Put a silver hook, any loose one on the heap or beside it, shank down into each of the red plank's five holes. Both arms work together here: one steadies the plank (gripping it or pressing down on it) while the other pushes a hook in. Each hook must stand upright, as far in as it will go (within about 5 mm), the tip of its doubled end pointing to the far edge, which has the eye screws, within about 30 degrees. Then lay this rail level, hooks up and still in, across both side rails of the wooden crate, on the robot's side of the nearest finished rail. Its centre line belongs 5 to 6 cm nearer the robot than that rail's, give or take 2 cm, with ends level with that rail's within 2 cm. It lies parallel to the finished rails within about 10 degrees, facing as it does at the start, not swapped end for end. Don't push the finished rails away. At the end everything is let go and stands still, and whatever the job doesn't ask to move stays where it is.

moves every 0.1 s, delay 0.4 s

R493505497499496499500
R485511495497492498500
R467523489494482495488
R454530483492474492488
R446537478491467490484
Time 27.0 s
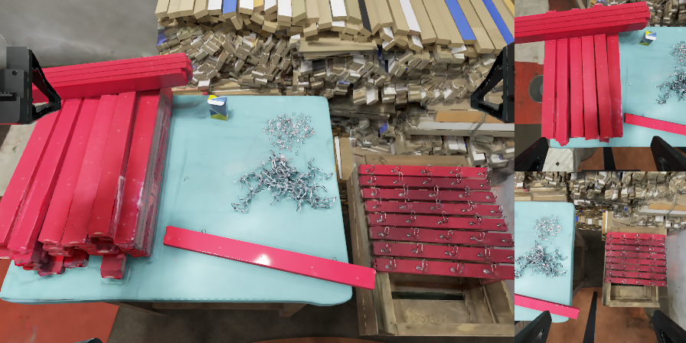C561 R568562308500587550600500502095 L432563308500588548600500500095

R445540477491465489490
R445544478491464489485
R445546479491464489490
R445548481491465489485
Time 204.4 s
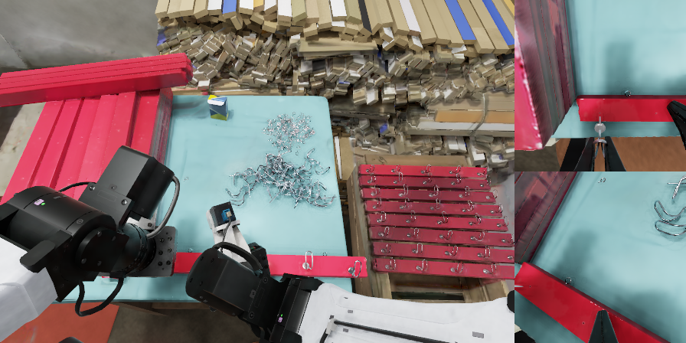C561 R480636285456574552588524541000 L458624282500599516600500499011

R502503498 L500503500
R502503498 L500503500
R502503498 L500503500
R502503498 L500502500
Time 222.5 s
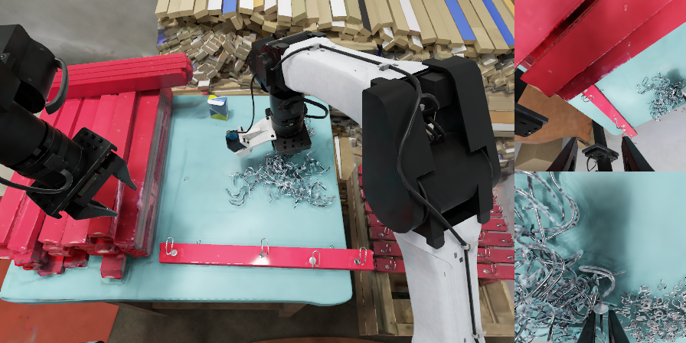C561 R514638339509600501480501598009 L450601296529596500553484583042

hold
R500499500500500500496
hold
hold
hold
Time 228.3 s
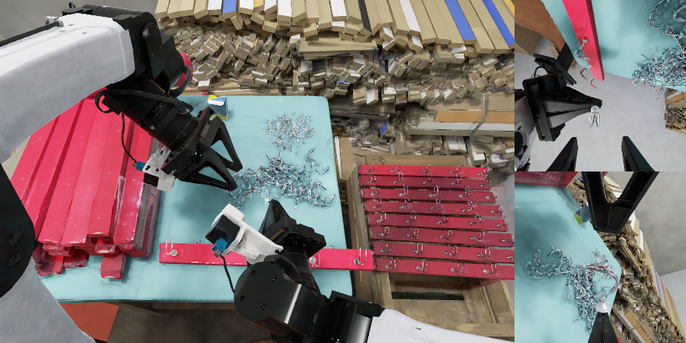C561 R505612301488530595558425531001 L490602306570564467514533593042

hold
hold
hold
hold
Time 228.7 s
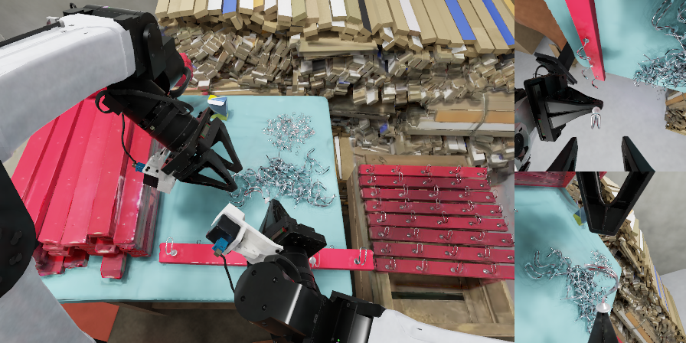C561 R505612301488530595558425531001 L490602305570563466514535593042

R498499500
R498499501
R498498501
R498498501
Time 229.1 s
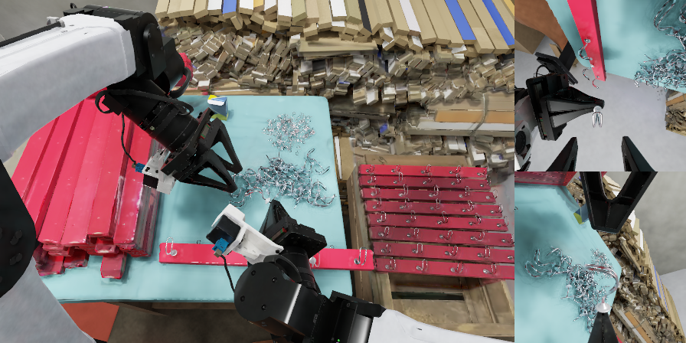C561 R505612301488530595557424531001 L490602305570563466514535593042

R498499501
hold
hold
hold
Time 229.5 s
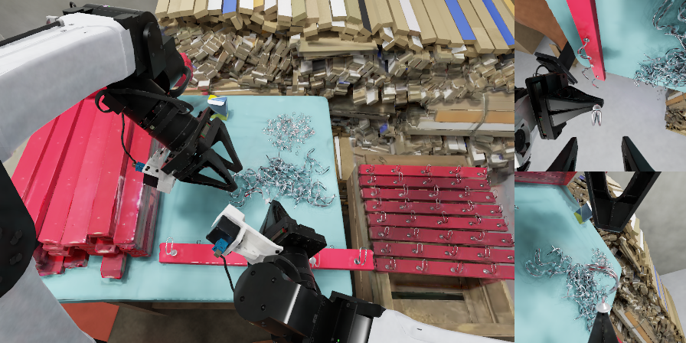C561 R505612301488530595557424531001 L490602305570563466514535593042

L502502499501501500500
L504503497502502500500
L507505495504503501500
L509508494505503501500
L509510494505502501500
L508509495505501501500
L506506498505500500500
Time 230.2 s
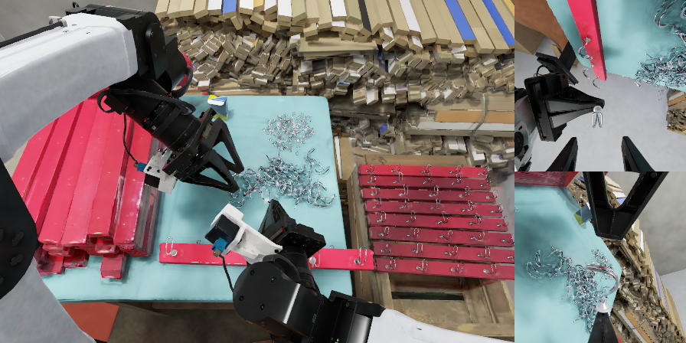C561 R505612301488530595557424532001 L492602304569563465516534593042

L506505498505499500500
L504503499505499500500
L504502499504499500500
L502499501505499500484
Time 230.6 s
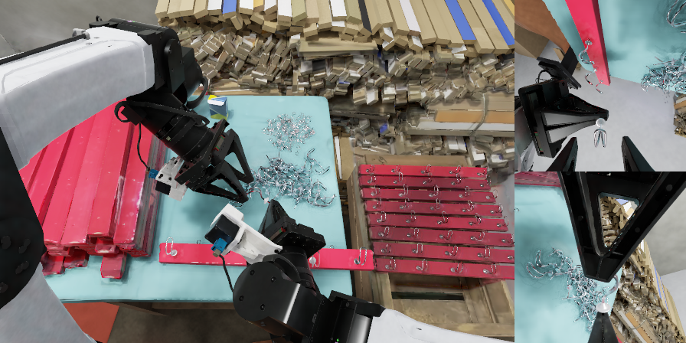C561 R505612301488530595557425532001 L495606302567564463519534592042

L500498501504498500484
L499497501504498500491
L499497500504499500500
L499497500504499500500
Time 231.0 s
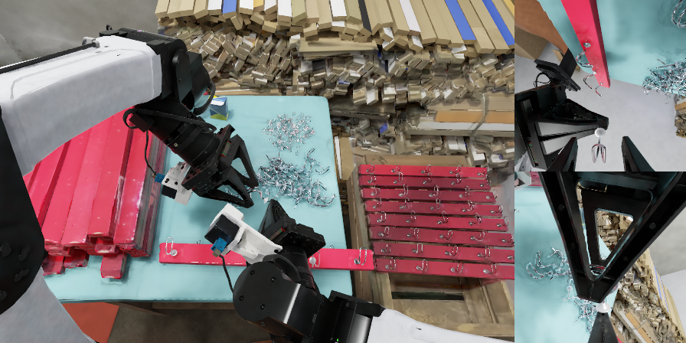C561 R505612301488530595558425532001 L497608301567564463519533592036

L499497500503499500500
L499497500503500500474
L499499501502500500474
L499501501501500500490
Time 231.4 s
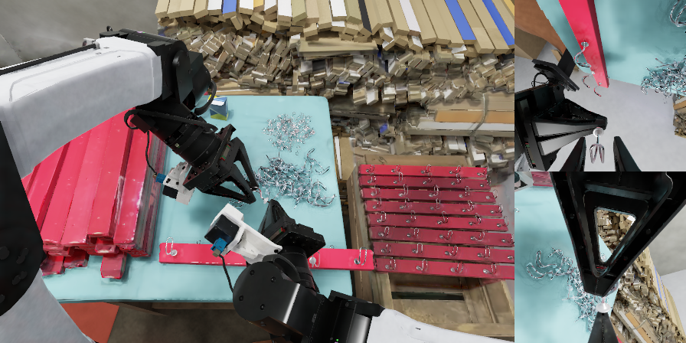C561 R505612301488530595558425532001 L497608301567565464518533593027

L499501501501500500491
L499501501501500500491
L499501500501500500491
L500501500
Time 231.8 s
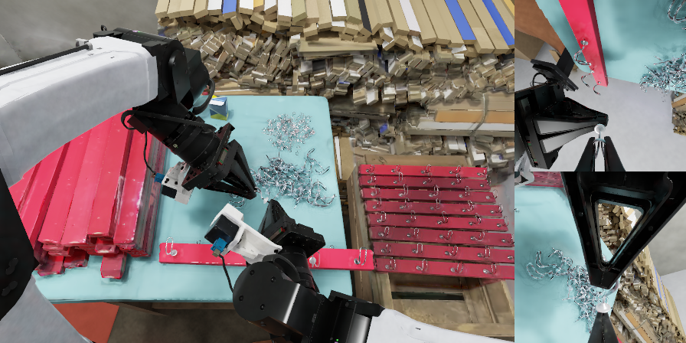C561 R505612301488530595558425532001 L497607301568565466517531593010

L500500500
L500500501
hold
R500499500500500500520
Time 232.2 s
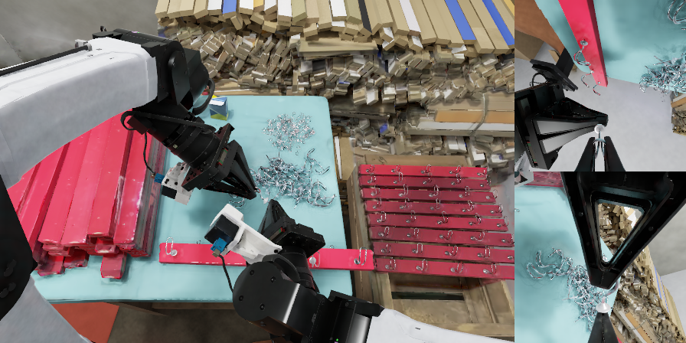C561 R505612301488530595557424532001 L497607301568565466517531594010

R500499500500500500520
R500499500500500500514
hold
hold
hold
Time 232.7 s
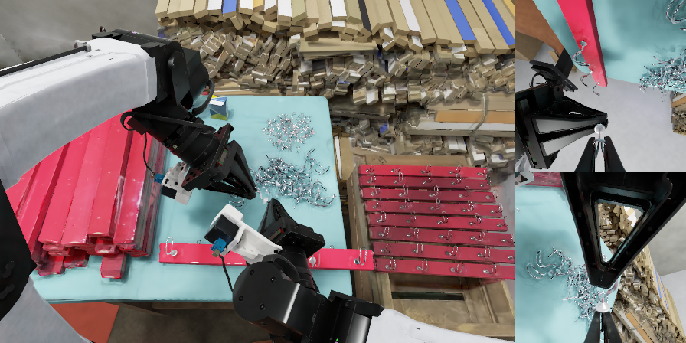C561 R505612301488530595557424532019 L497607301567566467517530594010

R501500498
R501499497
R502497490 L500499500
R503495483499500501500
R505495477493503508500 L497497501
R509497476487507514500 L494495501500501500492
R513505481476511524490 L490494499505509502492
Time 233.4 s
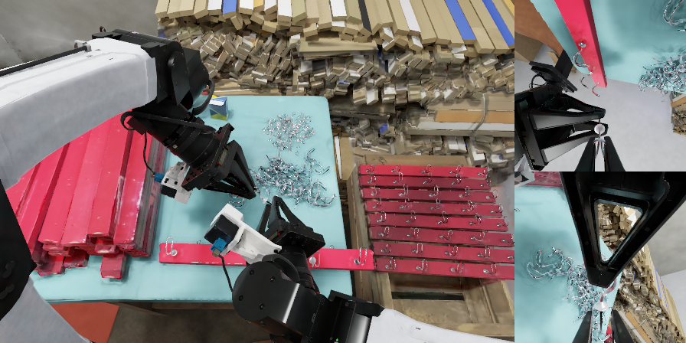C561 R504612300487531594557424532019 L496607301567566467517530594010

R517515483467514530490 L485494497510516505492
R518528484459515535490 L480499491518528510492
R516535483455515538500 L477505485525538514492
R512540480453514540495 L475511481530545517492
